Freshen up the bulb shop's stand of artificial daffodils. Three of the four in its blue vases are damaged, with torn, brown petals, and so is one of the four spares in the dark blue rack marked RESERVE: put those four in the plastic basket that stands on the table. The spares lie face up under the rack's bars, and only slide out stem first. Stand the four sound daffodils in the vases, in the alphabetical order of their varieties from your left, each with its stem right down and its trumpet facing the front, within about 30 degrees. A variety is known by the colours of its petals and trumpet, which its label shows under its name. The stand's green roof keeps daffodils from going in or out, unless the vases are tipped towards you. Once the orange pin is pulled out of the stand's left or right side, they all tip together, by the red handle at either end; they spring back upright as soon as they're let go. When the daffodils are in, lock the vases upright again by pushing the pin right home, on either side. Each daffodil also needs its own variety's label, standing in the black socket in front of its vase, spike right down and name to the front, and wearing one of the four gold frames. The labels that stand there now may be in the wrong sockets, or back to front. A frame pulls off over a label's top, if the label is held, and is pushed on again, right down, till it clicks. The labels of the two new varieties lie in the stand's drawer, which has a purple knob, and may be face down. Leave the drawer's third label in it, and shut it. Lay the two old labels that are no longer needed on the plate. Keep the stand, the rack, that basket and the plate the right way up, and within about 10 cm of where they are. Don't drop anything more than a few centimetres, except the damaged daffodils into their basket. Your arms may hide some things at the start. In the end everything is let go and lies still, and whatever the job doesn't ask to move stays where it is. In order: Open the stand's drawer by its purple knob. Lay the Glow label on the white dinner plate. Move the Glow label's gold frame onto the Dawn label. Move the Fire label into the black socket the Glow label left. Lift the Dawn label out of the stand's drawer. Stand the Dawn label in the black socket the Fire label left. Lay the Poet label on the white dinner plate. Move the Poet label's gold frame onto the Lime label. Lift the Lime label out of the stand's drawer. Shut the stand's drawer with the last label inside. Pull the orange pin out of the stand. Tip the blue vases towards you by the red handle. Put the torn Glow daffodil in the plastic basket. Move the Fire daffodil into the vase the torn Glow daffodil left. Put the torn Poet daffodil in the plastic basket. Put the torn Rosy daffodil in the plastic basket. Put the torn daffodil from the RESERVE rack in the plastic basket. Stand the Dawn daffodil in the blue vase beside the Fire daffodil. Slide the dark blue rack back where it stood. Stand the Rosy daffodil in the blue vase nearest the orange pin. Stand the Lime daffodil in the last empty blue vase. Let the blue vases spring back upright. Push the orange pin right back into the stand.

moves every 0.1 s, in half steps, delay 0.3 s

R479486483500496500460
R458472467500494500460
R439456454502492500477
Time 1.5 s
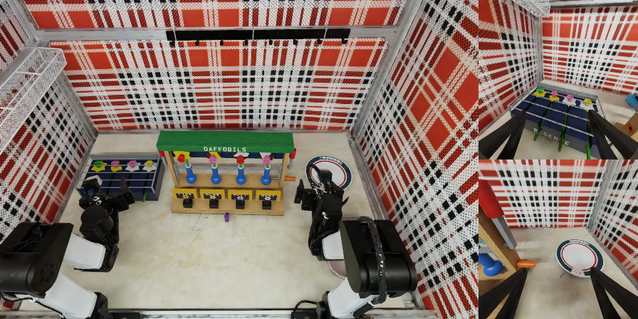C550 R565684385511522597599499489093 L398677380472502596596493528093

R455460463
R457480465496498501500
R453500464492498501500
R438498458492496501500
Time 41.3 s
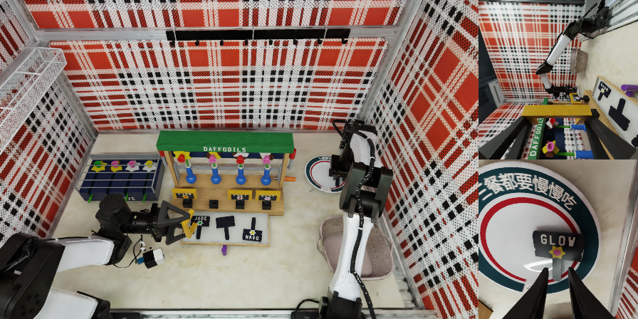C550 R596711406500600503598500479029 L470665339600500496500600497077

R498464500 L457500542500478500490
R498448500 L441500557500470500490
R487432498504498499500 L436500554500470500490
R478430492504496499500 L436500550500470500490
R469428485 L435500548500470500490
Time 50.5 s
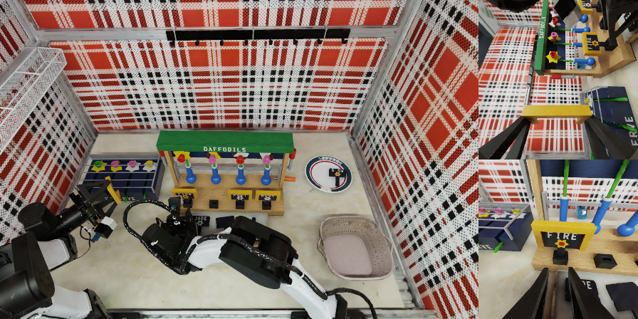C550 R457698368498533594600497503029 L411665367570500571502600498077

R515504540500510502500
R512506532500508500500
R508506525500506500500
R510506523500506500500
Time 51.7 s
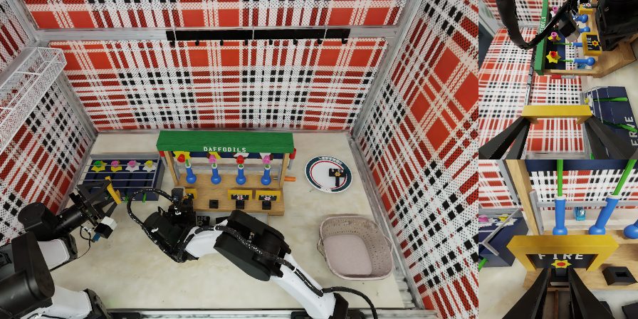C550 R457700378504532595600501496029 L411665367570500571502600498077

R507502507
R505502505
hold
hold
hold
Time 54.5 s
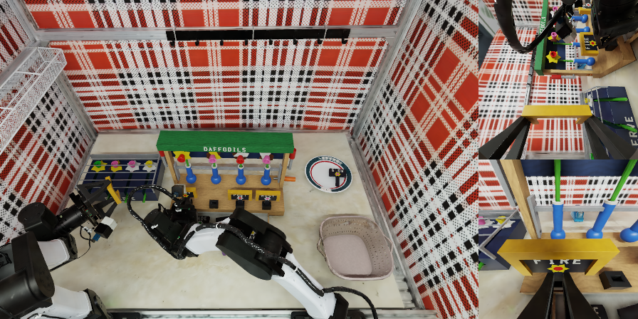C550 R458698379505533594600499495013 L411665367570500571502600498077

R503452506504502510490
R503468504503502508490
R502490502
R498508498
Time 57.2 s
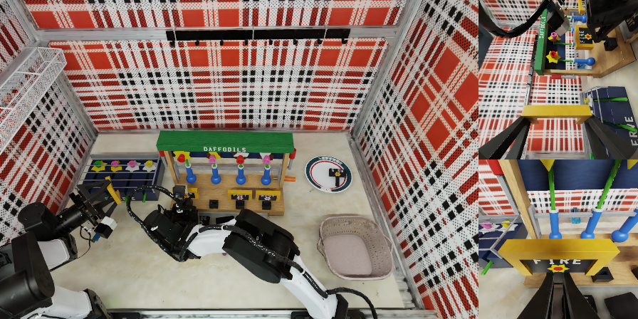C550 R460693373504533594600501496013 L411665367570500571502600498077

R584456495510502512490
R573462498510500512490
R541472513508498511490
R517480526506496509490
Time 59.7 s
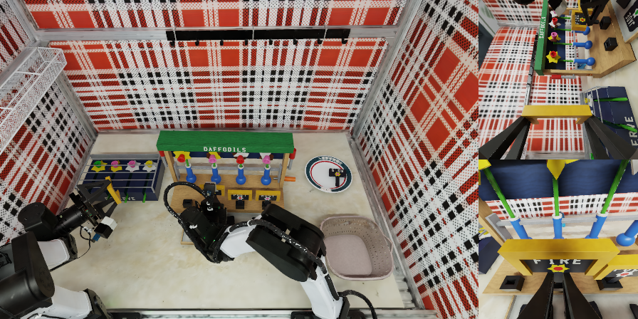C550 R481692377503530595600504495013 L411665367570500571502600498077

hold
R502508500498502498490
R502514500497502496490
R502518500497502494490
R502520500497502494490
R502518502
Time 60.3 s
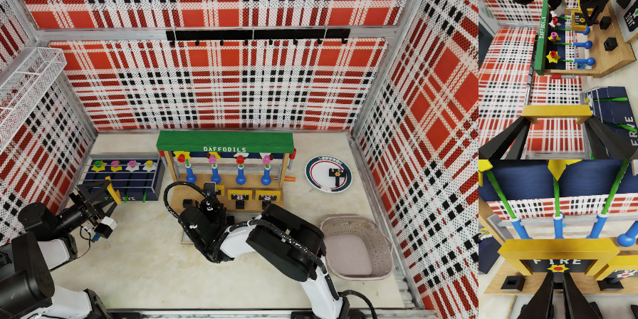C550 R480692377503530595600504495013 L411665367570500571502600498077

R500514502497502496490
R500514502
R500516502
R502516500
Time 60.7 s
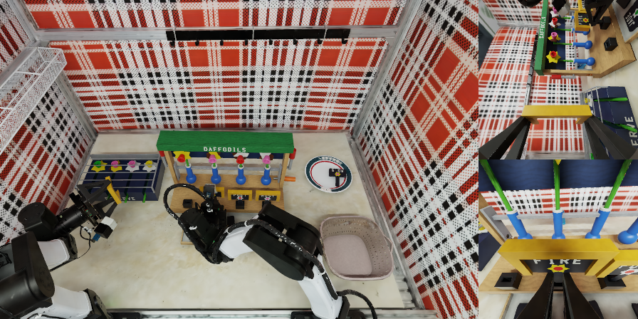C550 R481695377504531595600502495013 L411665367570500571502600498077

R502514498
R501512496
R499508496
R499506496
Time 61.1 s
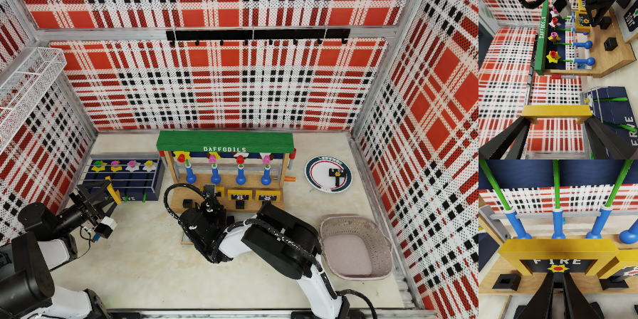C550 R481696378504531595600502495013 L411665367570500571502600498077

R502506498
R502504498
R502504500
R502504500
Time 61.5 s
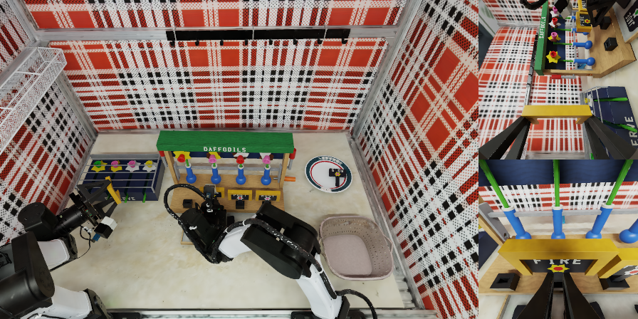C550 R481697378505532595600502495013 L411665367570500571502600498077

hold
hold
hold
hold
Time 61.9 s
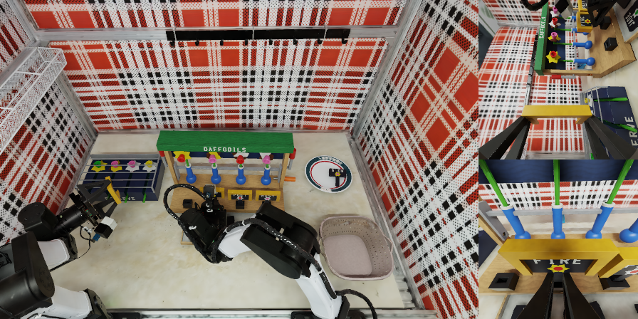C550 R481697378505532595600501494013 L411665367570500571502600498077

R502506500500500498490
R500512500
R500512502
R500516502
R500516502
R498514502
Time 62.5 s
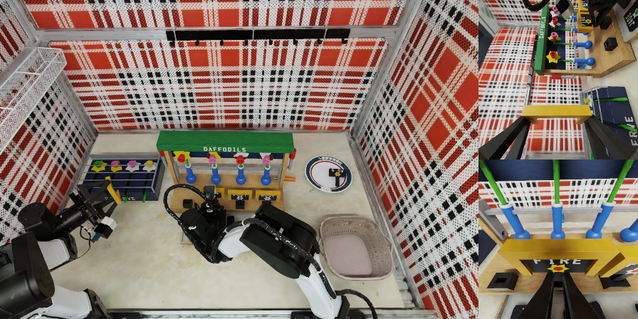C550 R481698378505533594600500494013 L411665367570500571502600498077

R498508502
hold
hold
hold
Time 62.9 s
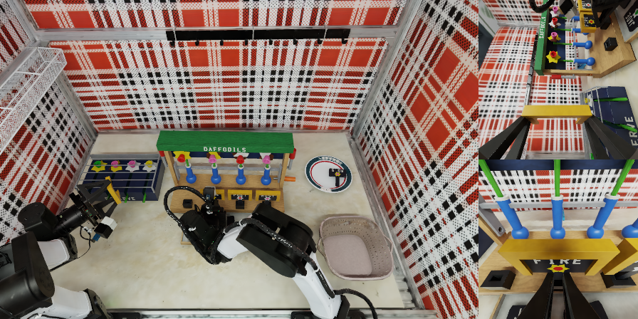C550 R481700378506532594600500494013 L411665367570500571502600498077

hold
R498504498
R498504498
R498504498
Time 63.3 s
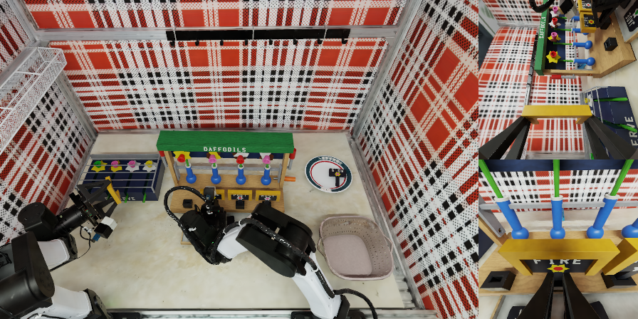C550 R481700378506532595600501494013 L411665367570500571502600498077

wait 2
R498504500500496498518
R498504500500496498518
R498504498498496498515
R501504496
R501504496
R504504497
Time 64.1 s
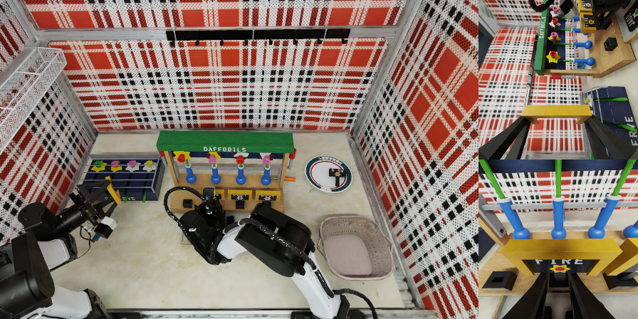C550 R480700378505531595600501494029 L411665367570500571502600498077

R501500482497496496500
R496496464497492496500
R499488449497492496500
R497480436497494496500
R517462432490500500500
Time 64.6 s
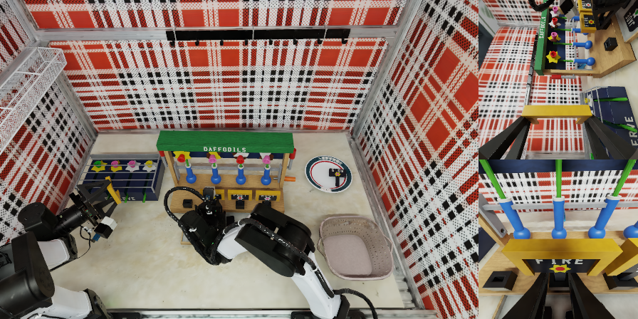C550 R480700378504531595600501495029 L411665367570500571502600498077

R542440436482508503500
R592428456469516509500
R628440468457518511500
R653476455447520509500
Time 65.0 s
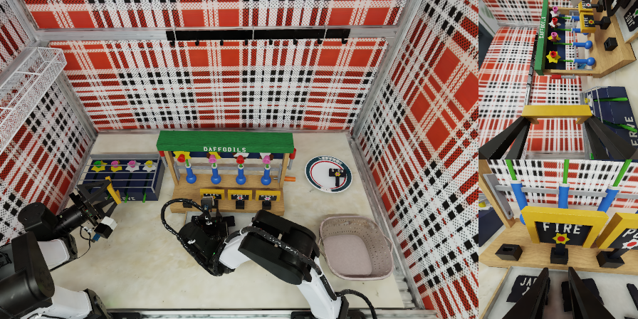C550 R482701367502539592600494501030 L411665367570500571502600498077

R661504444440522506500
R622530442448516505500
R591542450458514503500
R550558475474510502500
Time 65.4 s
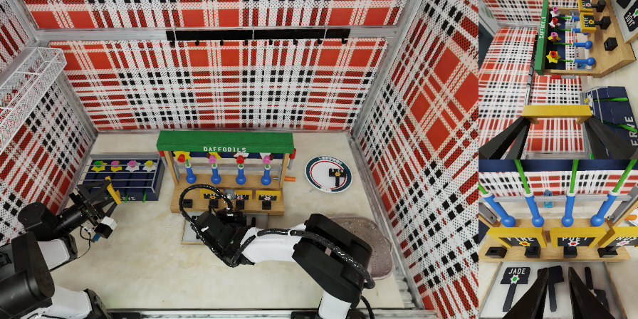C550 R502692362506558581600500492030 L411665367570500571502600498077

R526562498489506504500
R506536511499506506500
R495510515505504507500
R487480519512504510500
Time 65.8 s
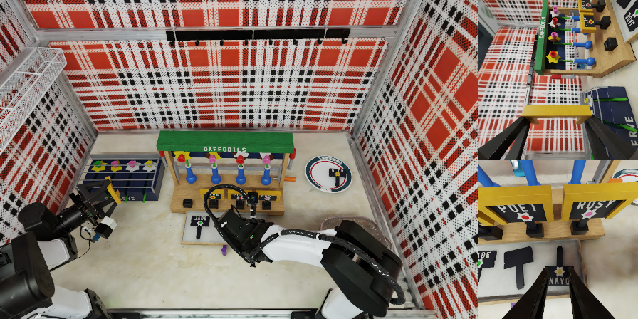C550 R514702355511574567599496488030 L411665367570500571502600498077

R489474518512504510500
R493476517512504508500
R495476515511504506500
R496478515509504505500
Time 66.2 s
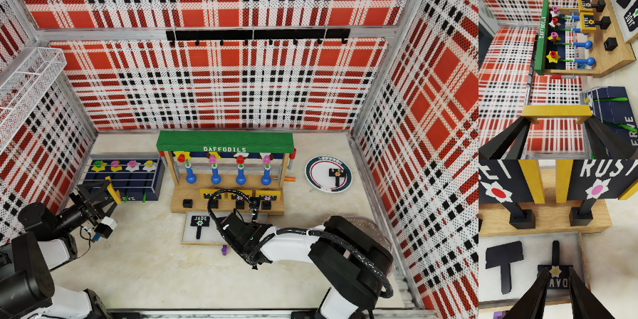C550 R514706355511575565599496488030 L411665367570500571502600498077

R500480512509504503500
R502482510507504503500
R499482508507504503500
R499486506
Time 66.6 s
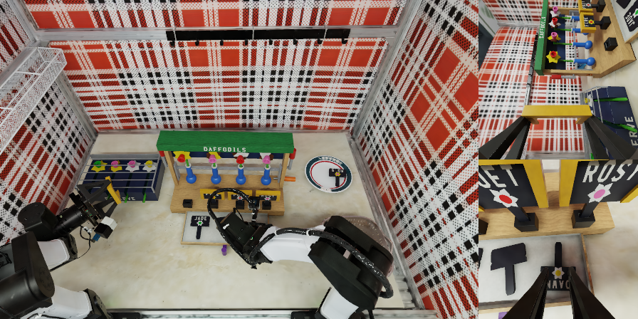C550 R514706356510574566599498487030 L411665367570500571502600498077

R499492504
R496496503
hold
hold
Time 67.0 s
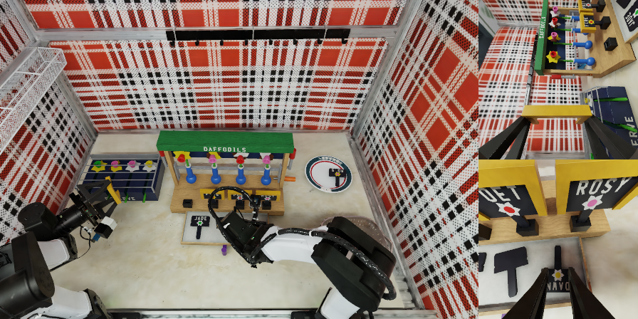C550 R514704357510572568599500486030 L411665367570500571501600498077

hold
hold
hold
hold
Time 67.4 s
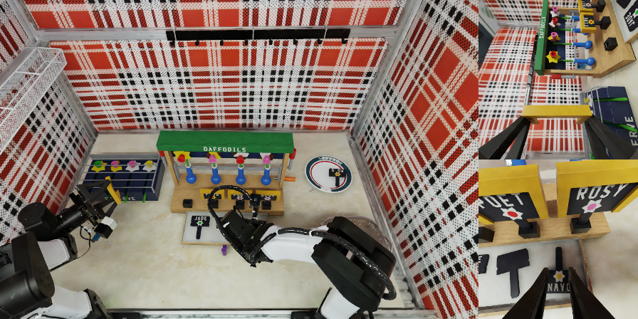C550 R513703358510572569599500485030 L411665367570500571501600498078

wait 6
R503512506
R502520512
R503528516
R501534520
R499534516
R498534513
R497528505
R498530500
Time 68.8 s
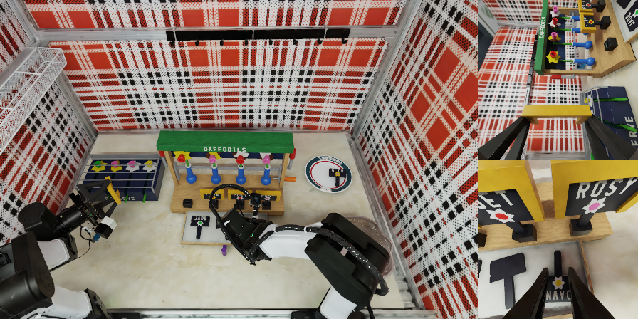C550 R514706361512572569599500483030 L411665367570500571501600498078

R501532496498494498500
R503534493495494497500
R505536493495496497500
R503534495
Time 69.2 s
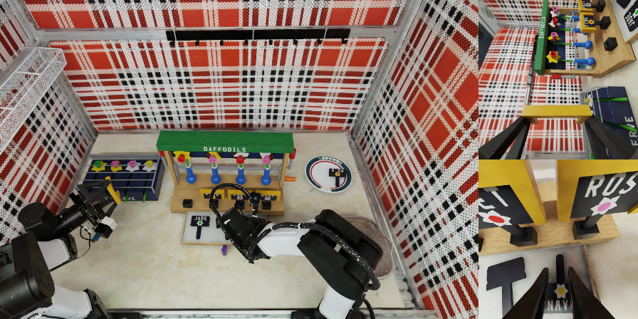C550 R513708362511571570599501484030 L411665367570500571501600498078

R503532493
R505528493
R505522493
R505520493
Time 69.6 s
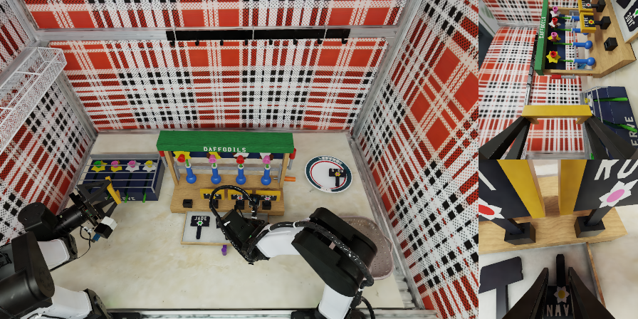C550 R513711362511571569599501484030 L411665367570500571501600498078

R505520491496496499500
R507520491495496497500
R505518493495496497500
R502510498
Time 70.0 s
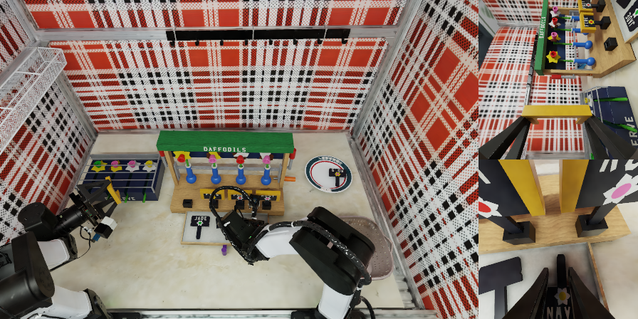C550 R513711362511571570599501484030 L411665367570500571501600498078

R500504498
R502504498
R501504496
R501504496
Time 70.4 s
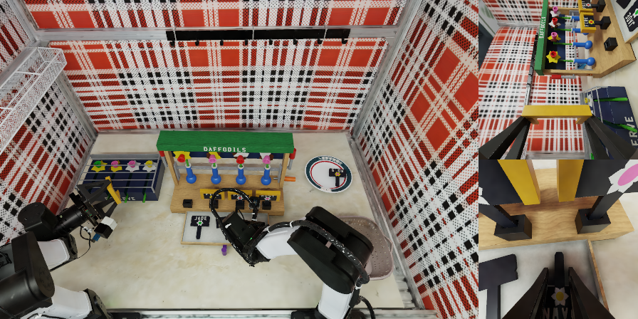C550 R514713362510571569599500485030 L411665367570500571501600498078

R501504496
R501504496
R501504496
R501504496
R502504498
R502504498
R502504498
R502504498
R502504498
R502504498
R502504498
R502504498
R502504498
R502504498
R502504498500500500470
R502502498500500500470
R503504495498500498488
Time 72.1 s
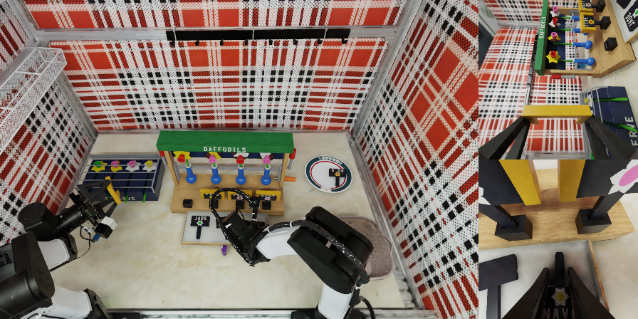C550 R514713362510571569599500485030 L411665367570500571501600498078

R506504497498500498488
R506504497500500498488
R504488497 L552500495500514500490
R504472497 L602498490502530500490
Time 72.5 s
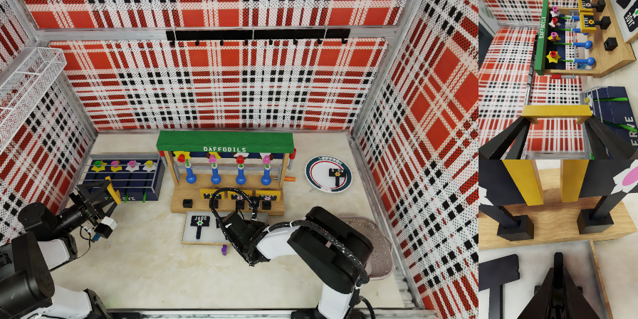C550 R513713362509571569599501486013 L411665367570500571501600498078

R501440480 L642498477502542500490
R498410464 L647498468500542500490
R480388467510502512490 L637496458500540500490
R461378472519506527490 L632498451500538500490
R439396500531514551490 L624506440498538500490
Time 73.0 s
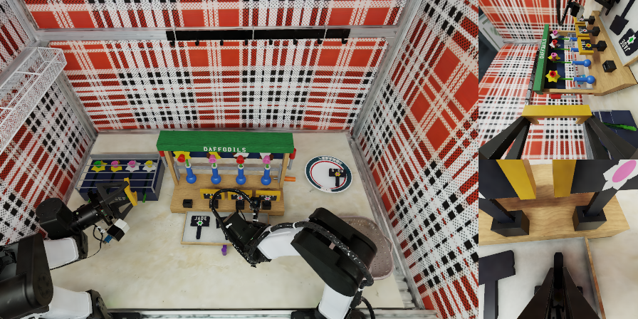C550 R515710359511574566599497486013 L430665364584500555501600498078

R423408526541522572490 L622508432496538501490
R412410540548526589490 L614506421498538502490
R406402545552526601490 L611504414498538502490
R406386543553526608490 L569506441498522502490
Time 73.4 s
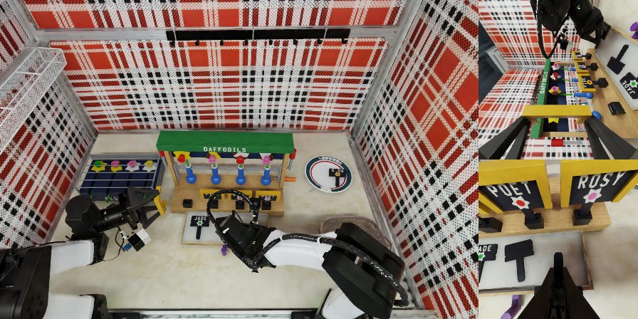C550 R510701353503573569599510486013 L453664354595500532501600499078

R408370540552526615490 L532508474498508502490
R418360532549524617490 L504510499
R427354525545522620490 L500510502
R442348516542520623490 L500508500
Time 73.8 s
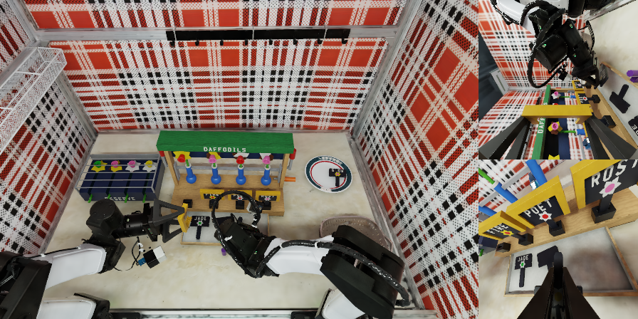C550 R500697355483559579586548482013 L467663342599500514500600500078

R453342508540518625490 L500508500
R467336498536516626490 L500506500
R478332492532512628490
R489356494528510601490
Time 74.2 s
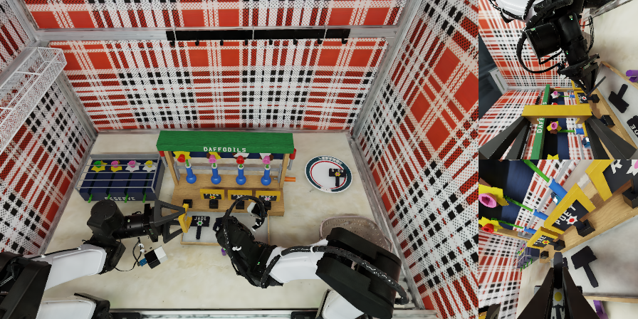C550 R491687356467536587554583486013 L467664343599501515499600499078

R496382501521510574490
R499408504517510550490
R501424504512508536490
R500434502511508530490
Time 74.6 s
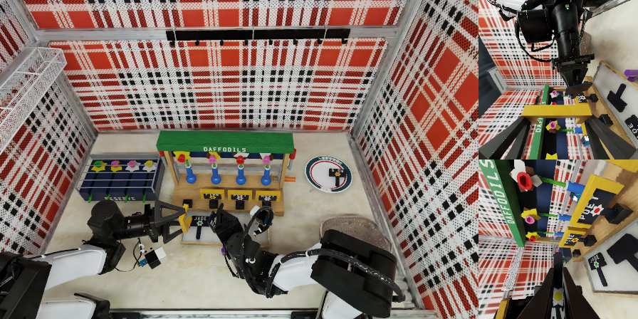C550 R488676354459514590518598493013 L467665343599501516499600499078

R500438502511506529490
R500442502510506525490
R500450502510504521490
R498460502507502515490
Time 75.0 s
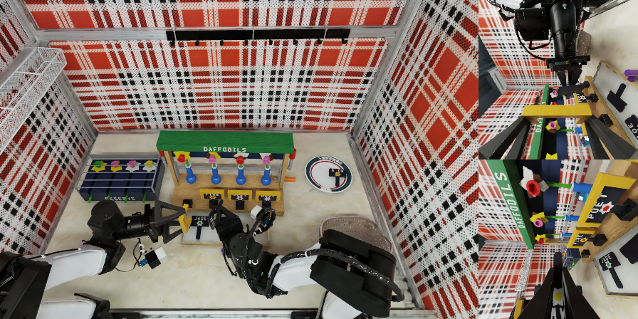C550 R488673355460510591510599494013 L467665343599501516499600499078

R498472500506500509490
R498486500
hold
hold
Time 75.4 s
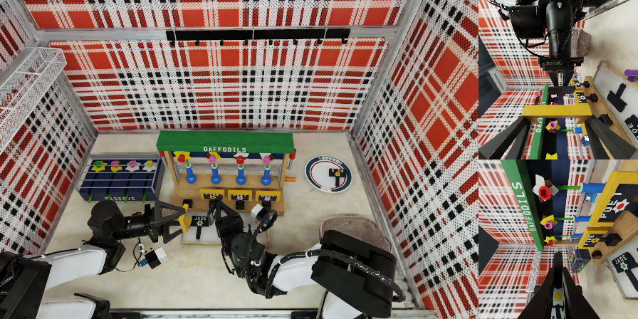C550 R488667355461502592501600498013 L467665343599501516499600499078

R498504500
R500506500
R498506498
R500506498
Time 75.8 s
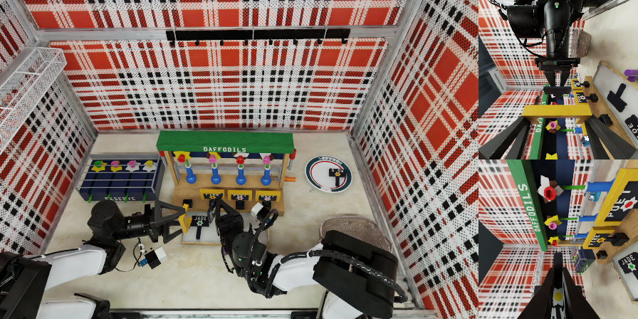C550 R488666355461501592500600499013 L467665343599501516499600499078

R500504500
R500504500
R500504500
R500506500
R500504500
R500504500
R500504500
R500504500
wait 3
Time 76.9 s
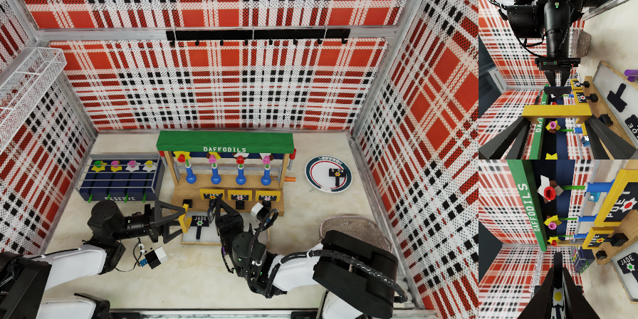C550 R488666355461502592501600499013 L467665343599501516499600499078

L514500489500508498490
L527500479500516498490
L537502469500522498490
L541498467500524498490
L530494476502518498490
L527490479502518498490
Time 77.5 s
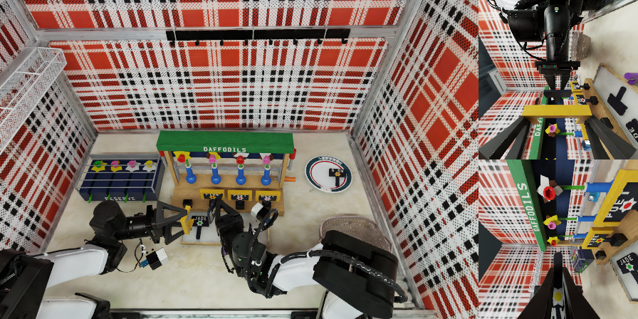C550 R488666355461502592501600499013 L469666341599501511499600498078

L527488483504516497490
L529488481504518497490
L522488488504514497490
L519488495504512497490
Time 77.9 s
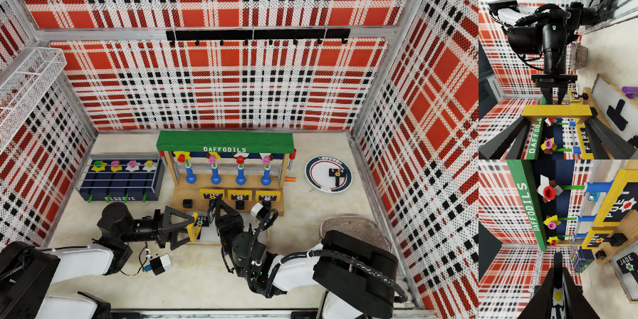C550 R488666355461502592501600499013 L474666337600501503499600497078

L520488499504512497490
L522488498502512498490
L519488503502508498490
L516488509502506498490
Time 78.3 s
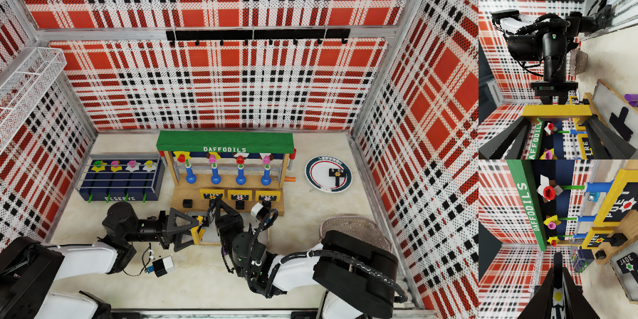C550 R488666355461502592501600499013 L477666335600501498499600498078

L514490512502506498490
L512490510
L509490505504504497490
L506490501504504497490
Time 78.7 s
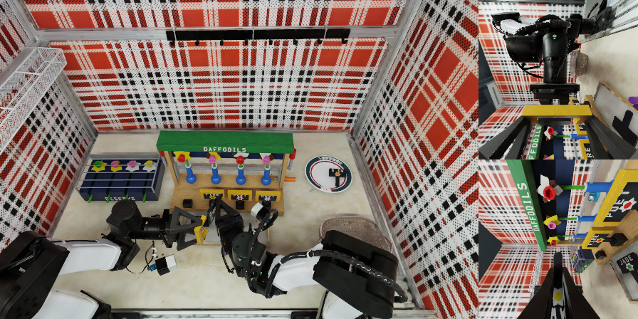C550 R488666355461502592501600499013 L478666336600501496499600498078

L506490499504504497490
L506492499
L506492499
L506492501
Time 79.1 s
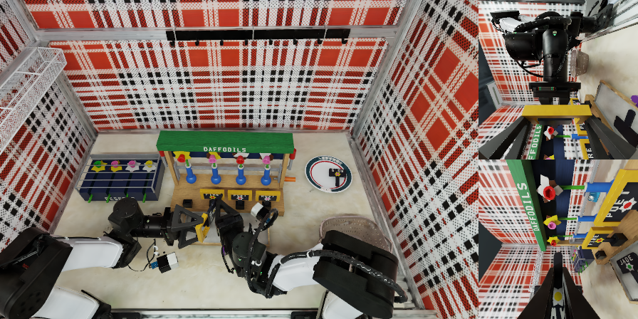C550 R488666355461502592501600499013 L479666337600500496499600498078

L504494499
hold
hold
hold
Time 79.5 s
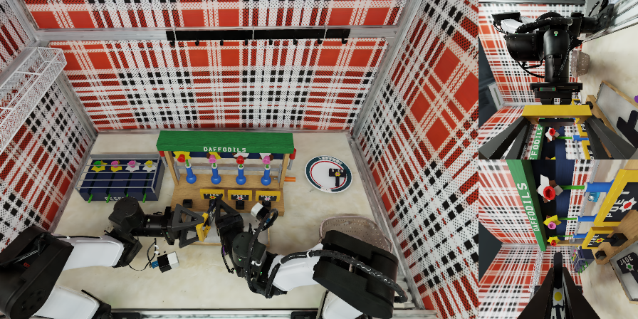C550 R488666355461502592501600499013 L479665337600500495500600499078

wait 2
L499502504
L497502507
L497502507
L497498507
L497496505
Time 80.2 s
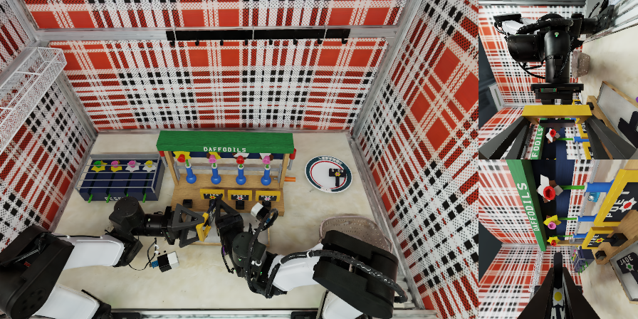C550 R488666355461502592501600499013 L480666337600500494500600499078

L497496505
L497496505
L497496505
L497498505
L496498503
L498500502
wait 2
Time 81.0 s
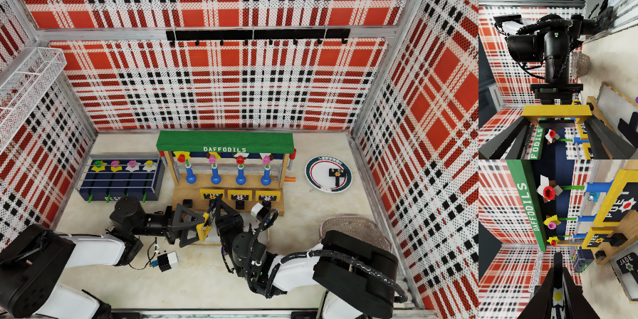C550 R488666355461502592502600499013 L479665337600500493500600499078

L501500506
L504500510
L504500513
L506502513
L507504515
L507504517
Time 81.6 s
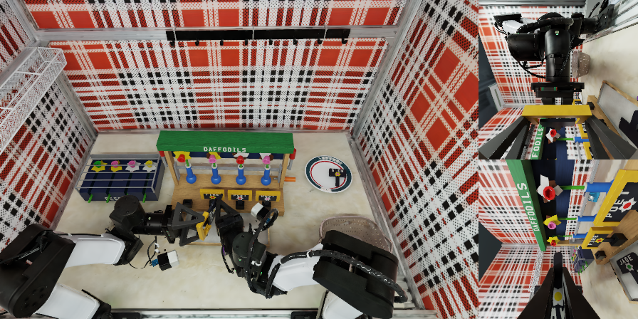C550 R488666355461502592502600499013 L480665338600499493501600500078

L504504513
L506502513
L508502513
L508502513
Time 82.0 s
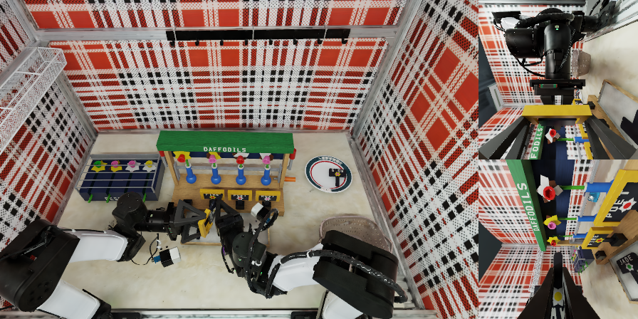C550 R488666355461502592501600499013 L481665340600500493500600499078

L509502515
L511502516
L511500516
L510500521
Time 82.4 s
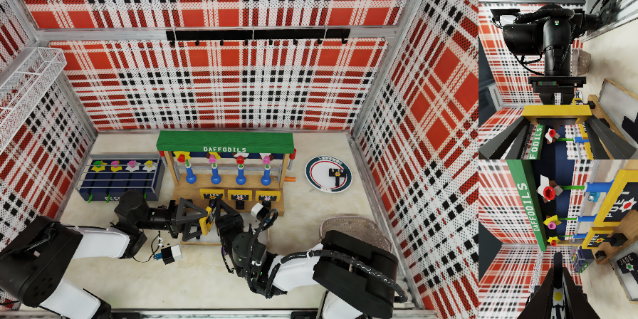C550 R488666355461502592501600499013 L481665341600500492500600499078

R495500497 L510500523
R495500497 L510500521
R495502497 L510502521
R495502497 L510502523
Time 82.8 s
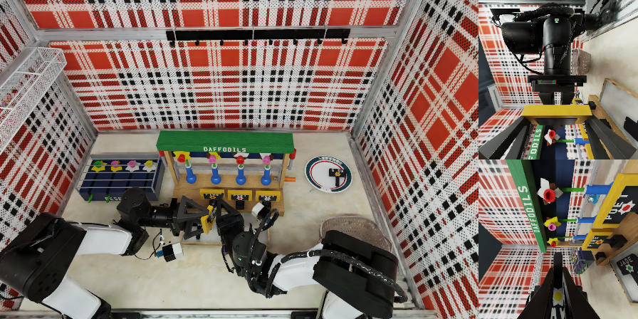C550 R489666355462502593501600499013 L482665343600500491500600499078

R495502497 L510502521
R495502497 L510502521
R497502496 L510502521
R497502496 L510502521
